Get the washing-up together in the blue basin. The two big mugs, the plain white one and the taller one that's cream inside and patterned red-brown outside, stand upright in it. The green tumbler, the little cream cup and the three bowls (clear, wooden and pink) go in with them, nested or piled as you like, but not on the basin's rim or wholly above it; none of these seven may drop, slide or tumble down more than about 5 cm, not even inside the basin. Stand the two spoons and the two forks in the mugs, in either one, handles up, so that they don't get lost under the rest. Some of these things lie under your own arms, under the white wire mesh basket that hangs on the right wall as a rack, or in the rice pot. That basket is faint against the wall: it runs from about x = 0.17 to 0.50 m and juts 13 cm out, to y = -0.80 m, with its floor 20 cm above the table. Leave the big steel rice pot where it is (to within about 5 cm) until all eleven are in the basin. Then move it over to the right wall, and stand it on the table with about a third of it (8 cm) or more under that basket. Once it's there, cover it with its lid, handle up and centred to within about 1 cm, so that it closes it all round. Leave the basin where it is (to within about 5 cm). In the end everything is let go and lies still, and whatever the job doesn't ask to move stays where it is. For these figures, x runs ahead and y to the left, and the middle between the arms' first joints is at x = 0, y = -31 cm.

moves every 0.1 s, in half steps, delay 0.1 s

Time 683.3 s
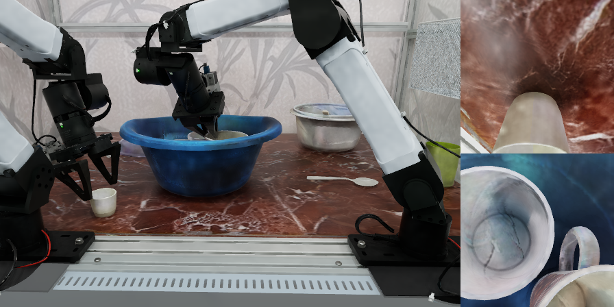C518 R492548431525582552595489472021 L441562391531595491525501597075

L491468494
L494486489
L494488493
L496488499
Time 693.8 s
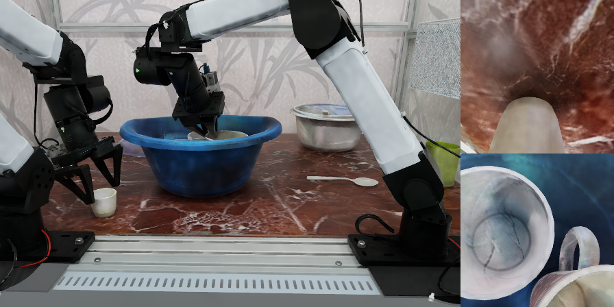C518 R492548431525582552595489472021 L443567390531595492527499596075

L501516494
L501516494494498501500
L500516492494498501500
L501512494
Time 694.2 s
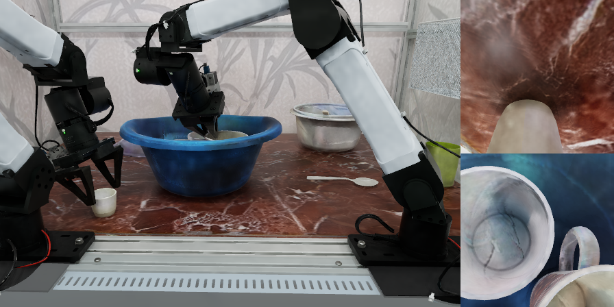C518 R492548431525582552595489472021 L443569390531595491527500596075

L501506496
hold
hold
hold
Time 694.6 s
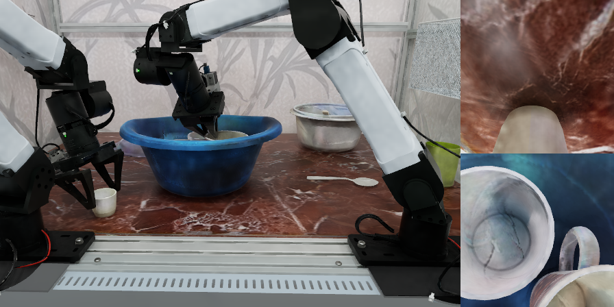C518 R492548431525582552595489472021 L443569390531595491526501597075

hold
L491476498498502500500
L485454495496504501500
L482434500498504500500
L480424510502502500500
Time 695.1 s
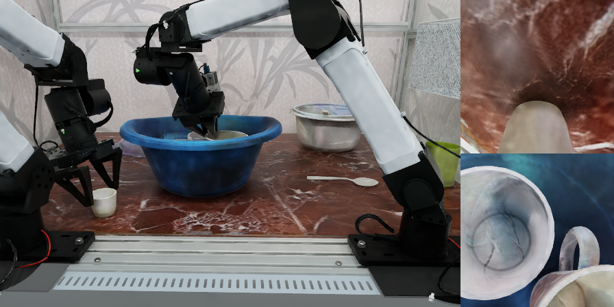C518 R492548431525582552595489472021 L442565390531595490525502597075

L486448501
L490470492
L495486487
L496488493
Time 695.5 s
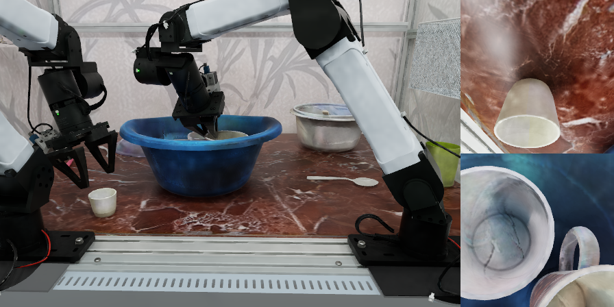C518 R492548431525582552595489472021 L441560391531595490525502597075

L496488499
L496490501
L498490502
L499492504
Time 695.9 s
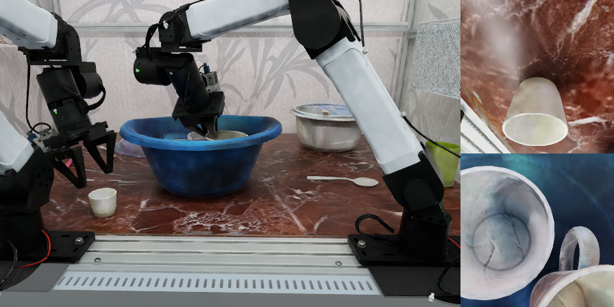C518 R492548431525582552595489472021 L440559390531595490526502597075

L500496502
hold
hold
hold
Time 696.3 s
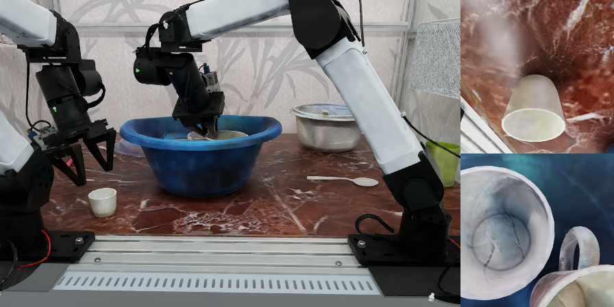C518 R492548431525582552595489472021 L440558390531595490527501596075

L507518503
L511532504502498500500
L513542503
L513542502
L511536504
L509532502
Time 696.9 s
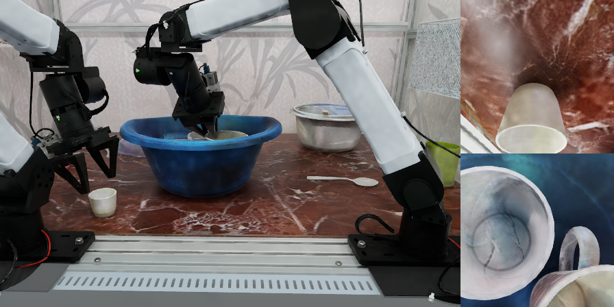C518 R492548431525582552595489472021 L442563390531595491527500596075

L508532498
L507530496
L507530494
L507530494
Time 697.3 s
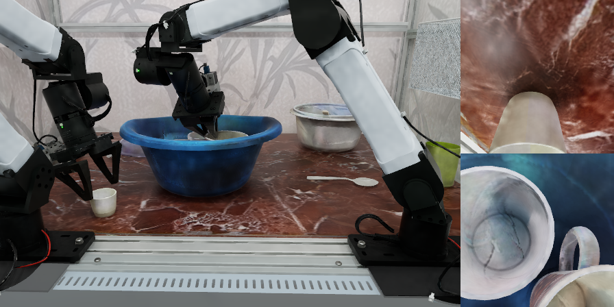C518 R492548431525582552595489472021 L442566390531595492527500596075

L505526495
L504520497
L502514500
L502514498
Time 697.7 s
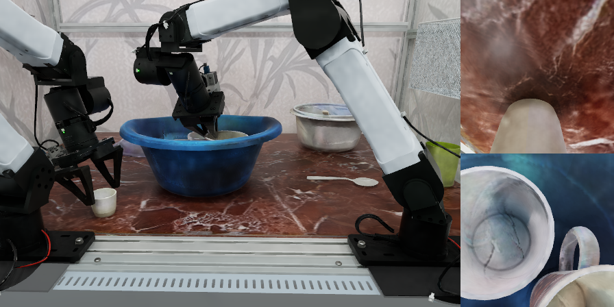C518 R492548431525582552595489472021 L443568390531595492527499596075

L501514494
L501514494
L501510496
L502506498
